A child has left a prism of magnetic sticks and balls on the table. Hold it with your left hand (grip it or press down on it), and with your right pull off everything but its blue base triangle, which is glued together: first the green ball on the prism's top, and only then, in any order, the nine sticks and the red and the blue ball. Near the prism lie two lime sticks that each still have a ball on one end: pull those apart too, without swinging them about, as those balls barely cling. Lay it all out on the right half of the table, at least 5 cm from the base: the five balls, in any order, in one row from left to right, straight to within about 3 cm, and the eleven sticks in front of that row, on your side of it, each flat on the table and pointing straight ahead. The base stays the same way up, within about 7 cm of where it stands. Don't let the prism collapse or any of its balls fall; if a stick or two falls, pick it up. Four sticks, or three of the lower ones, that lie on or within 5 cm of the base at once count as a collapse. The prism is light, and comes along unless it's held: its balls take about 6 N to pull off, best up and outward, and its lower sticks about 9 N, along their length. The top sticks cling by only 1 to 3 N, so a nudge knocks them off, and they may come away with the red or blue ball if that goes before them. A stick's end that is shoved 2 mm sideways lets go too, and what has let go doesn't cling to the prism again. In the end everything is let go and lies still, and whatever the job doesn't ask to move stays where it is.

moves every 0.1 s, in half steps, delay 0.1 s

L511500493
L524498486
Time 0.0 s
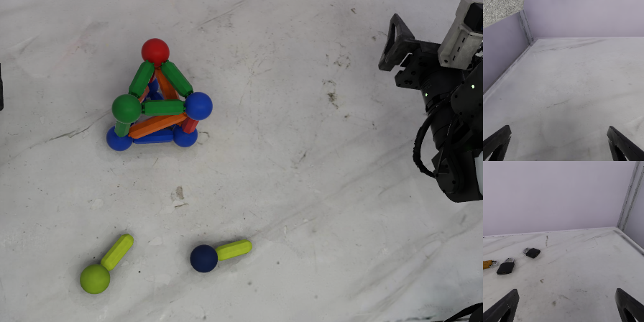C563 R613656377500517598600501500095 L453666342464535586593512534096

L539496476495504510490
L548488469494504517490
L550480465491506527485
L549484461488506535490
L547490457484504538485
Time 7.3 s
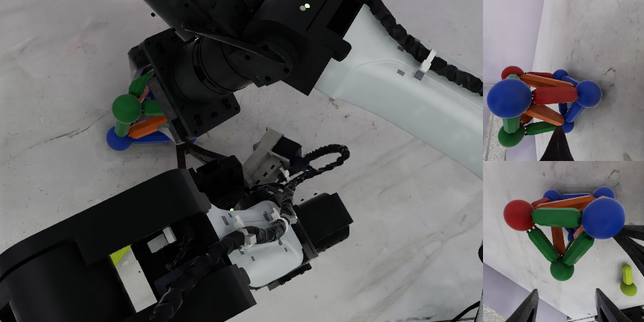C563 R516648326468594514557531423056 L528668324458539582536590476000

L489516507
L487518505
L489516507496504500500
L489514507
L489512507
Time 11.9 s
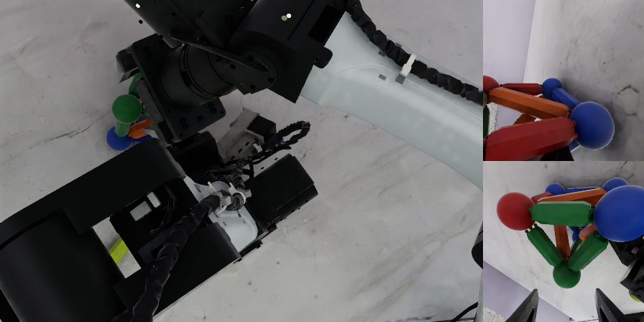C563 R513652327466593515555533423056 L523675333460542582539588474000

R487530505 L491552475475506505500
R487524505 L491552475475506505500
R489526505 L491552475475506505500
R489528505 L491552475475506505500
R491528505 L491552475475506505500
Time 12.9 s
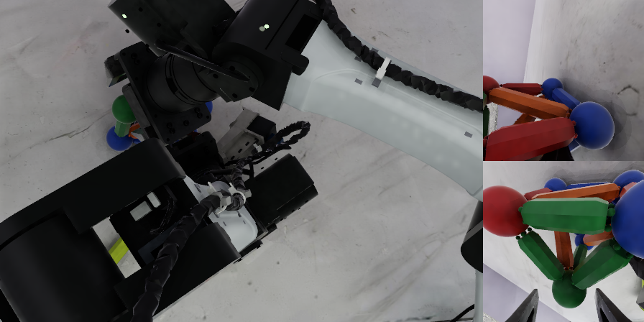C563 R511656328465592516555534424056 L523675333460542582539588474000

R498514502 L491552475475506505500
R498516502 L491552475475506505500
R498514502 L491552475475506505500
R498510500 L491550475477506504500
L491552475475506503500
L491552475475506505500
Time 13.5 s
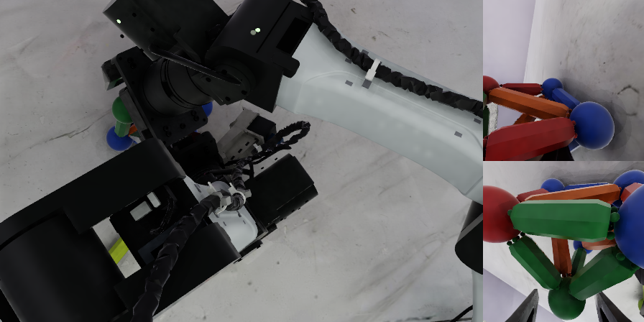C563 R510659328466593516556533424056 L523675333460542582539588474000

L491552475475506505500
L491552475477506504500
R500498502500502502460 L491552475477506504500
R500498500500502502460 L491552475475506505500
R500498500500500502464 L491552475475506505500
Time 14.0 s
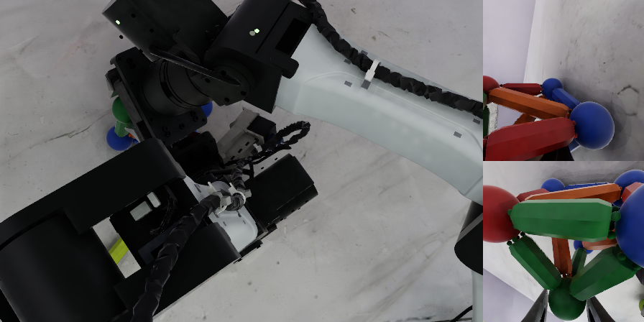C563 R510659328466593516555533424035 L523675333460542582539588474000

R500498500500500500469 L491552475477506504500
R502498500500500500469 L491552475475506505500
R500498500500500500469 L491552475475506505500
R498496500 L491552475475506503500
R496494500 L491552475475506503500
R496490500 L491552475475506505500
R492488499 L491552475475506505500
R490486497 L491552475475506505500
R488482497 L491552475475506505500
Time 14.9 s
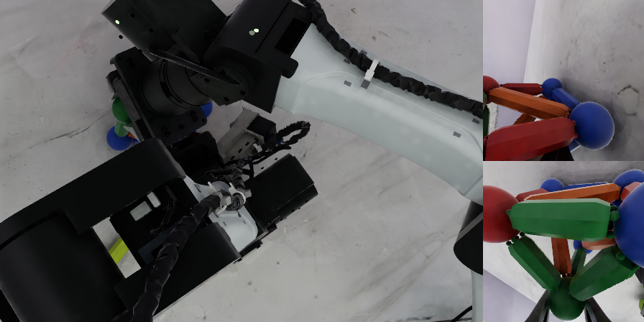C563 R510659328467593516555533423032 L523675333460542582539588474000

R486478496 L491552475475506503500
R482476496 L491552475477506504500
R479464494 L491552475475506505500
R475452493501498506490 L491552475475506505500
R467432490501498508490 L491552475475506505500
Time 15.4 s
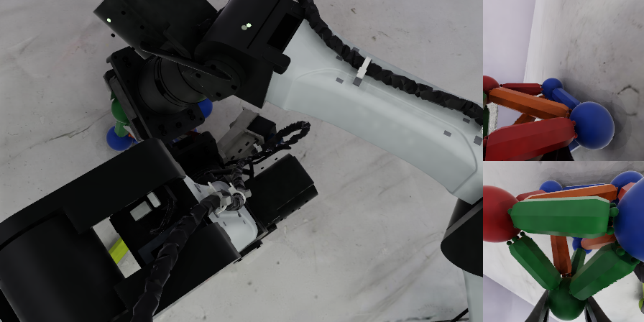C563 R510659328470594515556530422032 L523675333460542582539588474000

R459412489503496510490 L491552475475506505500
R461414490502496514490 L491552475477506504500
R469424489504496517490 L492552477477508504500
R496464483499498506490 L492552477477508504500
R509488487 L493552475475508503500
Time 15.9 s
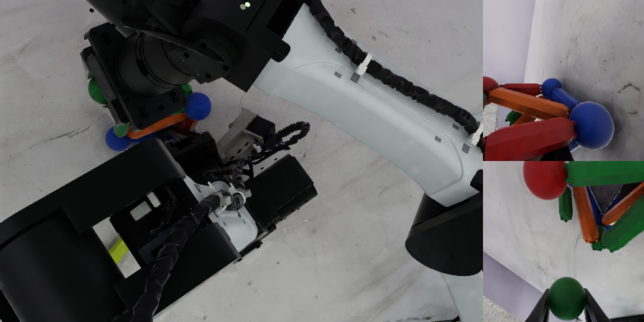C563 R503649328466592518555535424032 L523675333459541581538589474000

R509488491 L493552475475506503500
R509486491 L493552475475506503500
R507486491 L493552475478506502500
R505484494 L492550477478506502500
R502484496 L493552475478506502500
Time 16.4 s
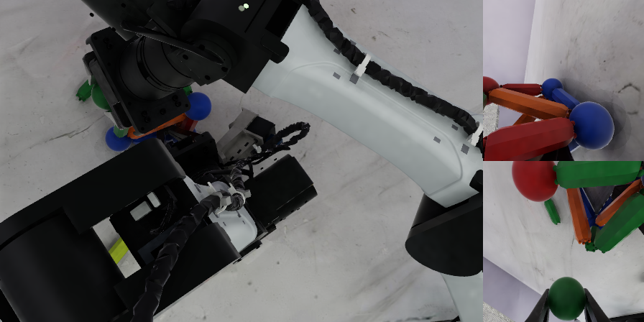C563 R504650327467593516555533423032 L523675333459541581538589474000

R500482498 L493552475478506502500
R500482500 L493552475476506501500
R498486500 L493552475476506501500
R498492502 L492552477478506502500
L493552475478506502500
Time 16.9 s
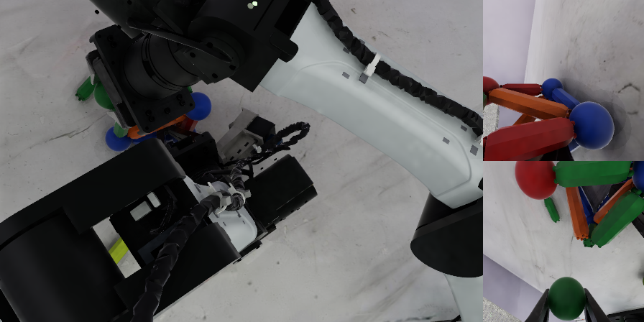C563 R505648327466593516555533423032 L523675333459541581538589474000

L493552475478506502500
L493552475475506503500
R505488507 L494538481482504502500
R515474510 L495524487490504501500
R542476523500496496490 L497514492494502499500
R569482534499494494490 L496502496500500500500
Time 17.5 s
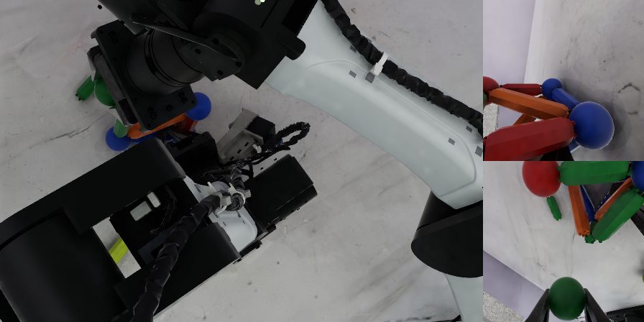C563 R505646326465592516555534424032 L523675333459541581538589474000

R565492531499494492490 L496502496
R573504534499492492490 L496500498
R571514532501488492490 L494496497500500500500
R572526526499486490490 L494494497
R569522534501486492490 L495494493
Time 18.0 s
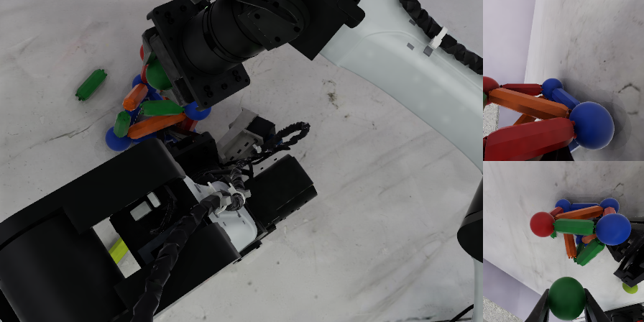C563 R519644332470594514558530424032 L523675333459541581538589474000

R570518542503486494490 L495492491
R572520540503486494490 L495490489
R574522538503484494490 L496488483
R576522538503484494490 L494486479
R573524536501484494490 L496484477
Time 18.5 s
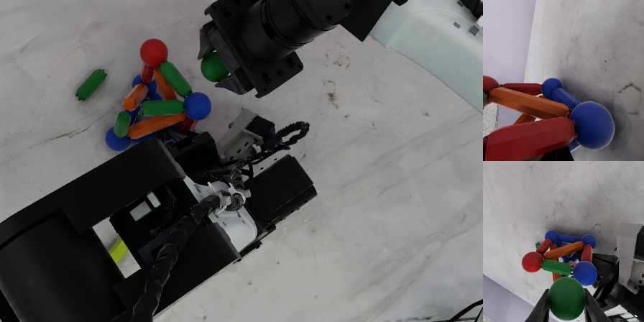C563 R535646338473596512563526427032 L523675332459541581538589474000

R574526538501484492490 L499480472
R576526536501484492490 L503476470
R575528534501484492490 L503472468
R579526533501484492490 L499464468505500492500
R579526535501482492490 L496452467509500489500
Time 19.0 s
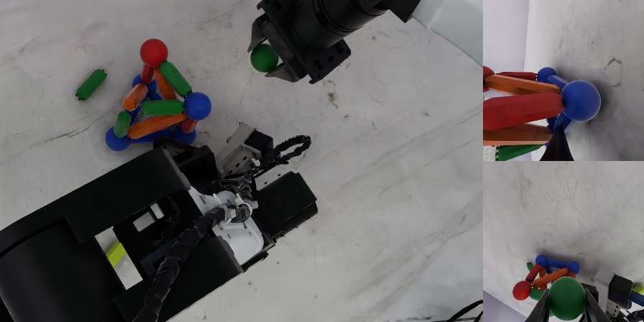C563 R550649346477597510568523431032 L522676327458543580535589470000

R577526533499482492490 L491446469511500487500
R579528533499484492490 L491450475508506479500
R583530529497484490490 L490460483507512471500
R582530525497484490490 L491466489506514466500
R584528525497482490490 L500466498506518462514
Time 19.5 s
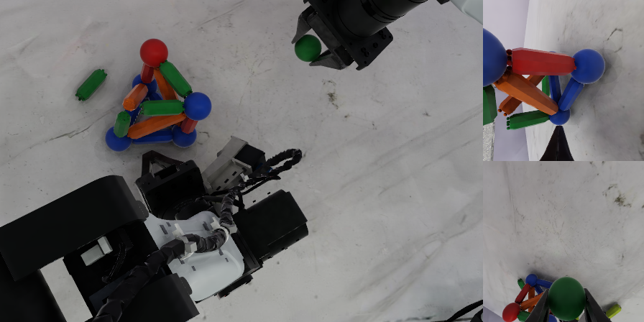C563 R565652354480598509573521435032 L518672321464548580541585468000

R584530523495482489490 L508468505507518458507
R582530521495482489490 L508468505509518459505
R584534521493484489490 L510466505509520459504
R586538521493484489490 L511466505509522457507
R584542519491484487490 L510464505509520459500
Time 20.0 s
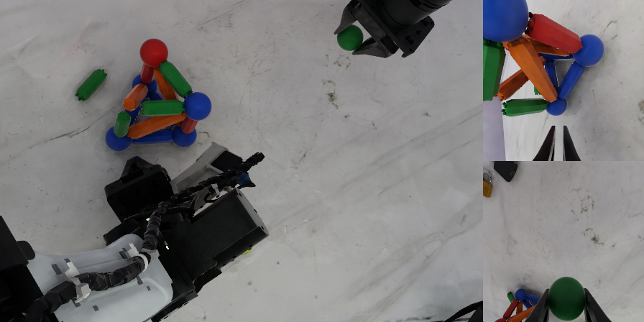C563 R581653361484598510577519440032 L515672318482556581553575460010

R586548521489484487490 L511462505509520457507
R586552521489482487490 L513462505509522457507
R586554525488484485490 L511462505509522457505
R587552530490484485490 L511462505511522457508
R587550532490484485490 L513460507511524457508
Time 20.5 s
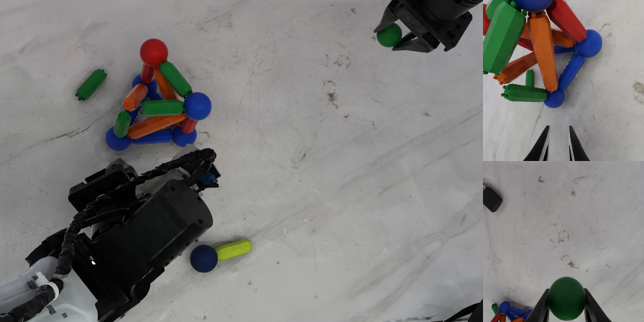C563 R597655366487599509582516444032 L511673316502561579563561452020

R586548527489484487490 L515458508511524457505
R588550526489484487490 L515456510513524457508
R590550526487484487490 L517454510513526455508
R586550523487484487490 L515454510515526457505
R588552526487484487490 L515450512515528457508
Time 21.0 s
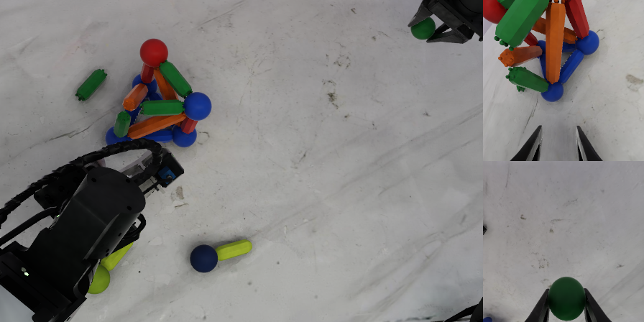C563 R613658374492599509586511450032 L507673315521562576571544444033

R590554522487484487490 L517448514517528456508
R586554519487486487490 L516446516519528458500
R588560520487486487490 L518446518519532456508
R586564519485486488490 L520442522521534456508
R575564516485486490490 L520444522522532460500
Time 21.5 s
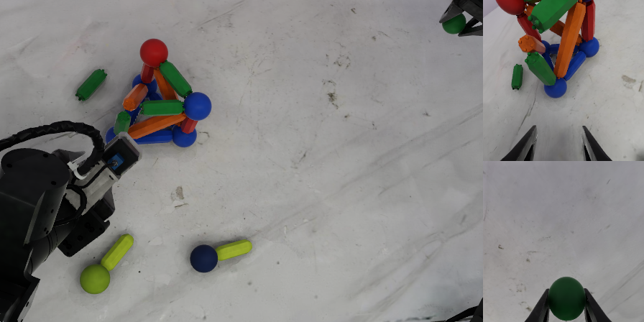C563 R628662381498600509589506455032 L504674315541558571575523438046

R565574509485486490490 L522444520524534460506
R554578502485488490490 L522442522526534461506
R544578501487490493490 L517442526526530465500
R532578501490492495490 L519438528528532465500
R522574500490496497490 L517432532532530465500
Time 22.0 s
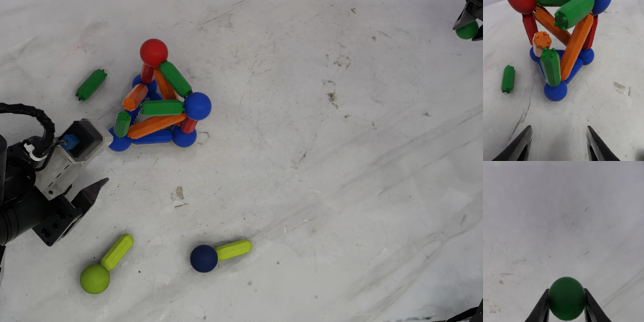C563 R638668384502600507592501460032 L503675317560549563572502430054

R517574496490498497490 L512430538532528465500
R513568491490498497490 L512430534533522475500
R511566487488498499490 L511436531534518484500
R511560487488498499490 L509446529533514492500
R511552491490500499490 L503460530529512493500
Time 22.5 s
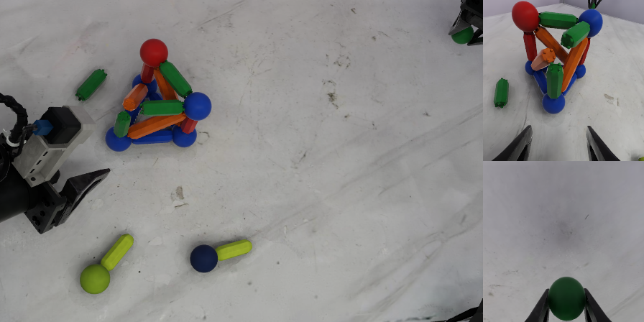C563 R639672385502600508592501462032 L504673319573537558564491424054

R511556489488500499490 L499464530527510495500
R512558485486500498490 L497466532526508497500
R510558483486500498490 L499462526526506499500
R510558483486500498490 L502462522526506501500
R510556483486500498490 L502460520526506501500
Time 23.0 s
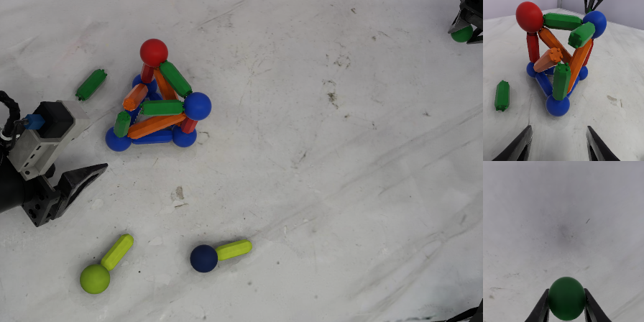C563 R639673386502600509592501462032 L503674321576533556562490422054

R510552485486500498490 L502462520524504501500
R510552483486500498490 L502464518522504500500
R510546485488500499490 L500464518522504500500
R507530487492500499490 L500468516520504502500
R506508497 L501476512514502502500
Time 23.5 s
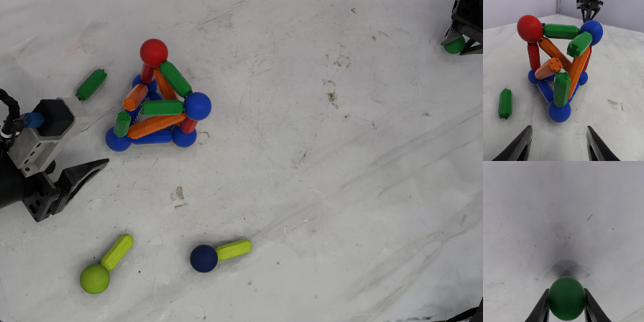C563 R640679384503600503593499462032 L503672323577530557561494421054

R504500500 L501484506510502501500
R506500501 L500490502506500501500
R504500500 L500494502
R504500500
R504500500
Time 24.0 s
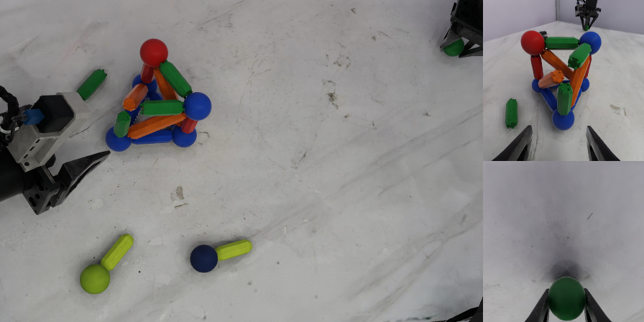C563 R640680384503600503593499463032 L503669324577527558560498420054

R504500500
R504500500
hold
hold
R494500497
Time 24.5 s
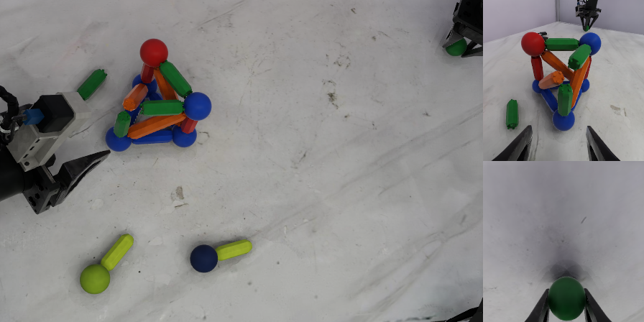C563 R641680384503600504592498462032 L503669324577527558560498420054

R494500497
R494500497
R492500497 L500506500
R490500497 L502510500500502500500
R492500497498500502519 L504514500
R496500498498500502519 L506520501
R496488498498500502517 L508522503498504500500
R496476498 L508520505498506500500
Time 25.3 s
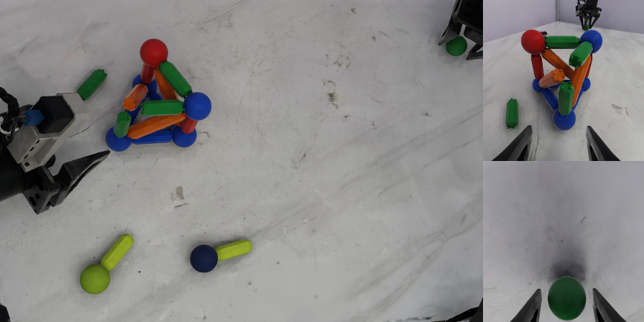C563 R641680384503600503592498462050 L503670324577527558560498420054

R496448500 L511518505500506500500
R496422504 L513518507502508500500
R478420496 L518520504502510500500
R460430478 L517520506502510500500
R434452459498490502500 L519516506504510500500
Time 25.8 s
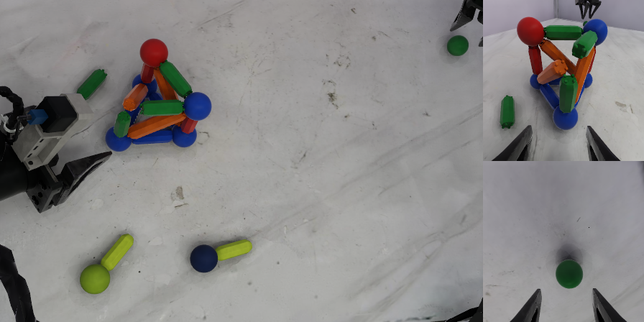C563 R641671385504600504592498462050 L504674326578527556559497419054

R414448454504478502500 L520516504504510500500
R427442468512478501500 L516514502502510500500
R430436482520470502500 L516514502502510500500
R429440488524464505500 L516512502502510500500
R443452490520468504500 L516514500500508500500
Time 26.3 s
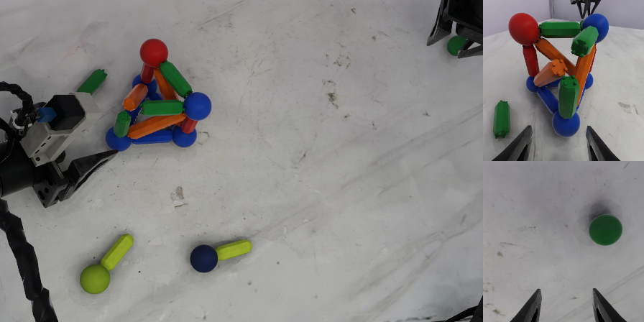C563 R627669375503600500597497475050 L506675327580527554556499417054

R433452491521462506500 L516514498500508500500
R425452490523458507500 L514514500500508500500
R437454491519466506500 L512512499500508500500
R427450488521462508495 L512512499500508500500
R421450487521458510495 L514512498498508500500
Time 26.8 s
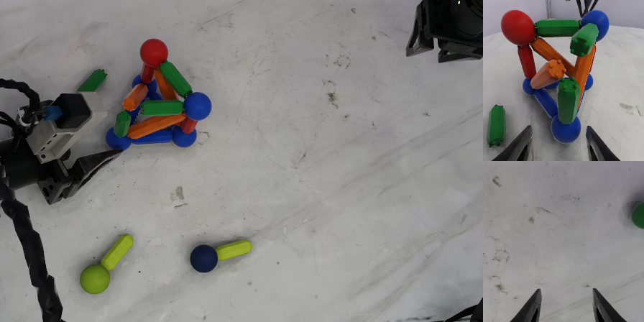C563 R616666370502600505600498497049 L508676328581526552554500416054

R435456485519464510500 L515514496496508500500
R425454486519460510500 L515514496496508500500
R419452483521458510500 L513516495496508500500
R431456486519464510500 L513518493494506499500
R424454482519460510500 L513520493494506499500
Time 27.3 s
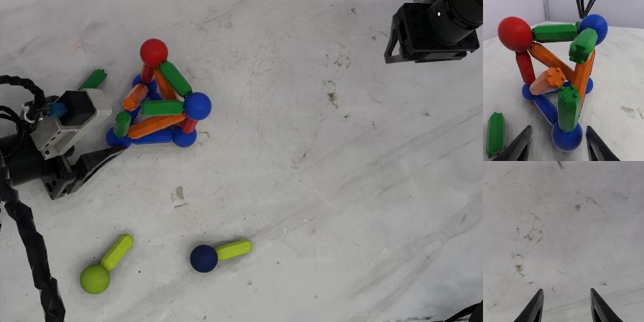C563 R605664364499600510598499521046 L509675329582525551552502415054

R422452481519458512500 L513520493494506499500
R433456485517466510500 L511518495494506499500
R424456482517460512494 L510514497496506500500
R418454479519458512494 L511514495496506500500
R432458480517464512500 L511516493494506499500
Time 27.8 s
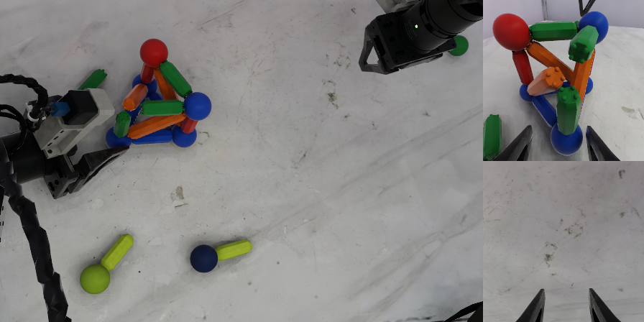C563 R593662359494599513590499543042 L510676330583525550551501414054

R424454478517460512500 L511516491494506499500
R420452477517458512500 L509518493494506499500
R431456482515464512500 L509518491494504499500
R422456475515460514500 L507518491494504499500
R421456471515458514500 L507514493494504499500
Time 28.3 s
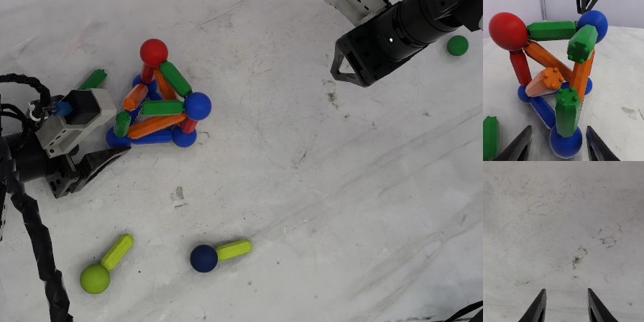C563 R580660354490598515577498564040 L511677330584526549550501414054

R430456476515464514500 L502506496
R423454471515460514495 L502502498
R419452471517458514495
R430454476515464514500
R422450473514460516500
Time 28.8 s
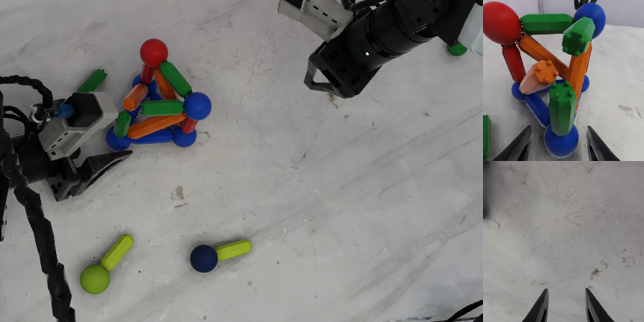C563 R569658348485598515560497580036 L511678329584526547549499413054

R416446473516458516500
R426446480514464518500
R416442477516460518500
R412442476516458518500
R424446482514464518500
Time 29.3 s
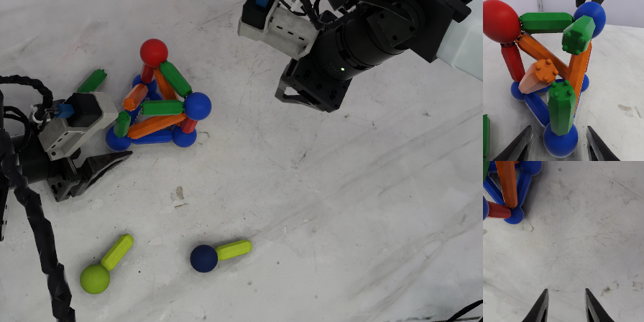C563 R558656342480597515540494592036 L511678329584526547549499413054

R416450477512460515494
R412456472510456515494
R424464478509464513500
R421470467507460511500
R419472465507458511500
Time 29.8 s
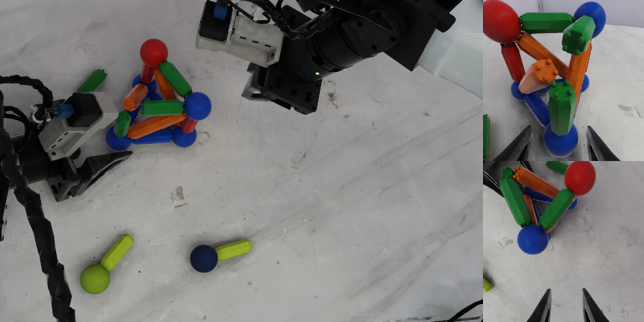C563 R544651337472595516517489598030 L511678329584526547549499413054

R429470472505462511500
R429472468505464511500
R437474471503466508500
R439476473503468508500
R445476474503472510500
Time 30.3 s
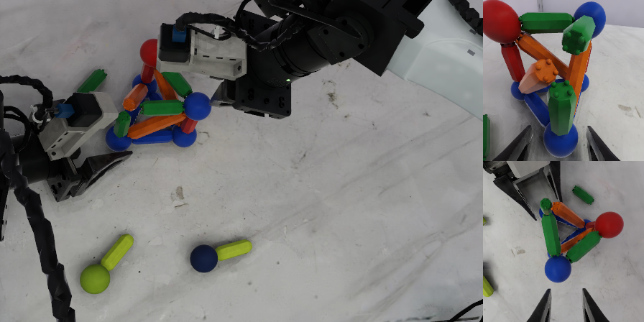C563 R533649333469594513496485599030 L511678329584526547549499413054

R458478477501478510500
R466482482501484510500
R465486488499488510500
R463492490499490510500
R461492490499492510500
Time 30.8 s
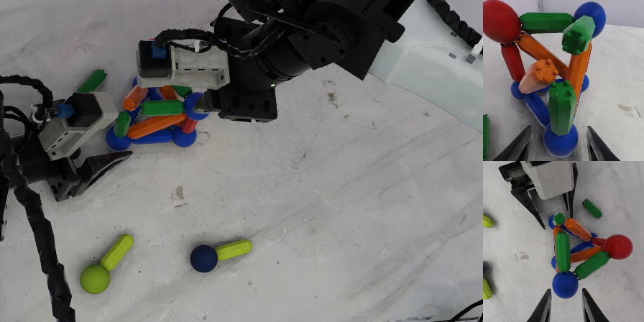C563 R529650331468594511487484598030 L511678329584526547549499413054

R461490490501492510500
R459486491501492512500
R462482496502492514500
R468480499500494514500
R470478497500496514500
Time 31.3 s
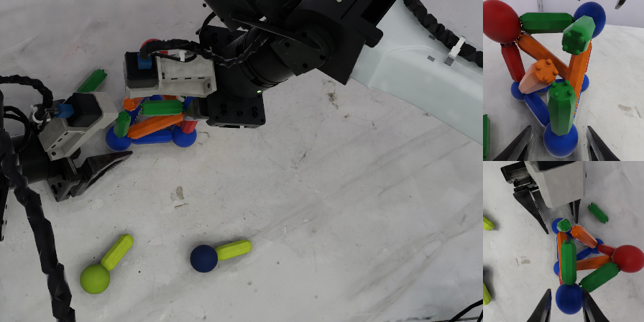C563 R527653329469594509484485598030 L511678329584526547549499413054

R472478497501496512500
R474478495501496512500
R474478495501496512500
R476480495501496510500
R482484498499496508500
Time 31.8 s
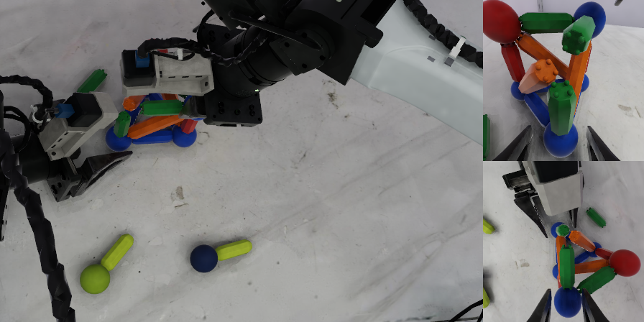C563 R525652329466594510483484597030 L511678329584526547549499413054

R490490499
hold
R502504500
R504504500
R504504500
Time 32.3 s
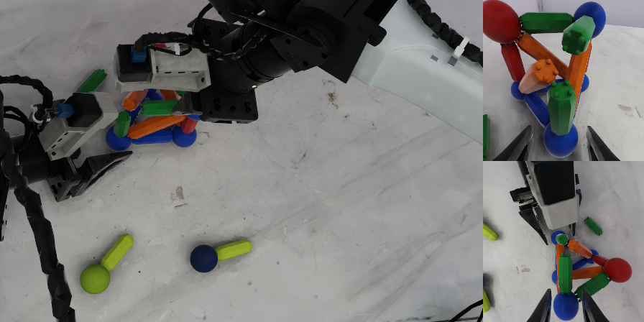C563 R523650329463592509482484597030 L511678329584526547549499413054

R504502500
R504502500
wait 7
R500510502 L500502498
R498518502502502500500 L502504498
R494524501 L502504498502500500460
R491528505504502502500 L502504498502500500460
R487522507504502504500 L500506500500498500464
R485520508506502505500 L500504500500498500468
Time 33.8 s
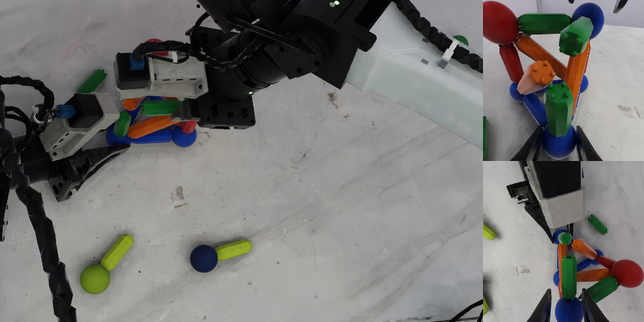C563 R523653329463593508482484597030 L512678329585526547548499412033

R487514507504502504500 L500504500500498500468
R487514507 L498504500498498500468
R487518505 L498504498
R487520505 L498504498
R488520503 L498504498
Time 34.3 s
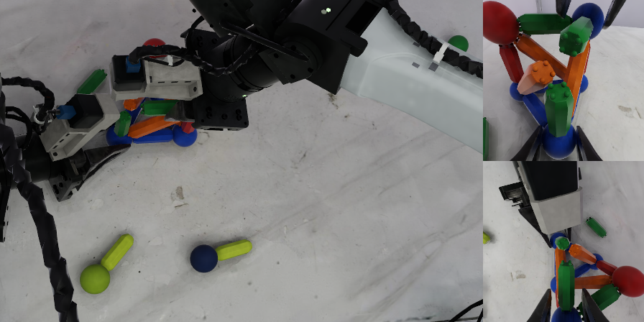C563 R522656330462592509482483597030 L512678329585525547548500412033

R490514501 L498504498
R492510501 L498504498
R494506499 L498504498
R494506499 L498504498
R494506499 L498504498
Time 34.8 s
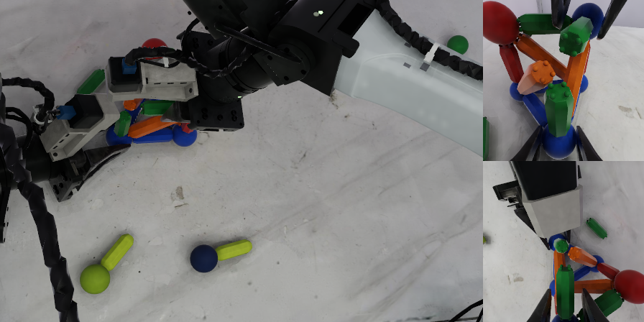C563 R521657330462592509482483597030 L512678329584525547549500413033

R494506499 L498504498
R496506498 L498504498
R496506498 L498504498
L500504498
L498504498
L498504498
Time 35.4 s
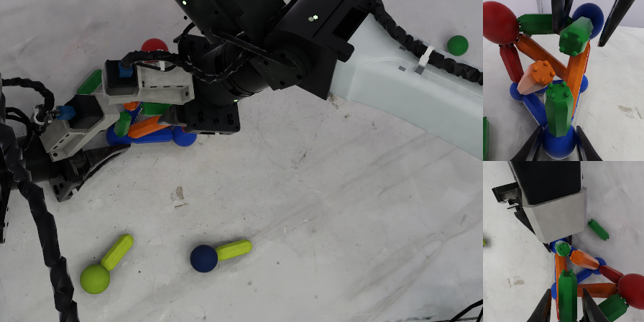C563 R520658330461592510483483597030 L512678329584525547549500413033

L500504498
L500504498
L500504498
L500504498
L500504498
hold
L500504498
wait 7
R500498500500500500470
R500498500500500500470
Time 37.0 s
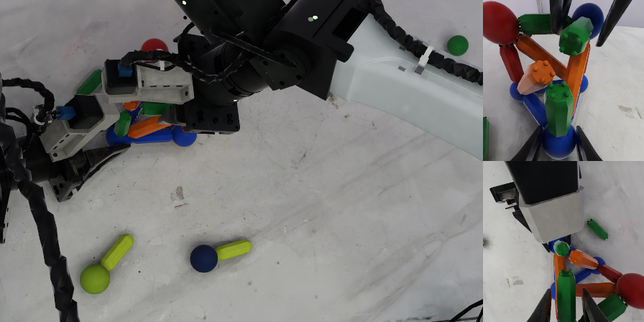C563 R521658330462592510483482597023 L512678329584525547549500413033

R500498500500500500486
R500498500500500500486
R500498500500500500486
R500494500
R498492500
R496486500
R492478497
R496458496
R501438492
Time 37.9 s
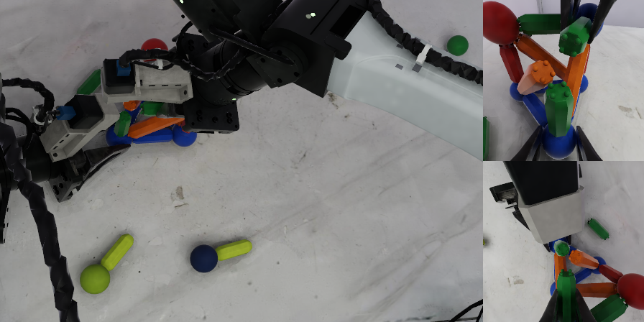C563 R520658330463592509483483597016 L512678329584525547549500413033

R531438495502514504490
R567450497498528504490
R573460498498530502490
R578462508499534506490
R584478523499538506490
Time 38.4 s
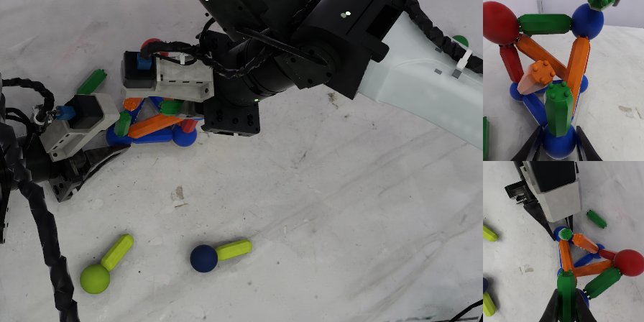C563 R526652328463592511491484598016 L512678329584525547549500413033

R586494521499538506490
R584494525501540508490
R584496527501542508490
R577498529501540508490
R575494528503540510490
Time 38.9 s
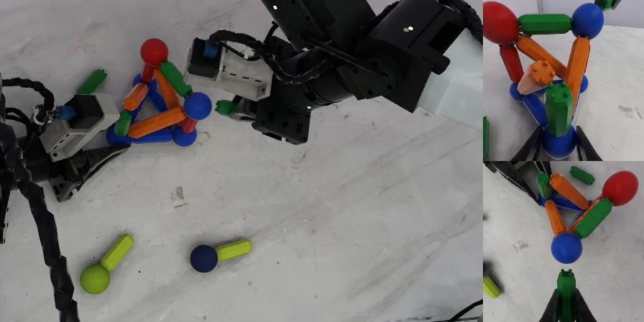C563 R544654331468593516515488598016 L512678329584525547549500413033

R576490526505540511490
R572488524505536511490
R576490526505538511490
R578494527505538511490
R574498524505536509490
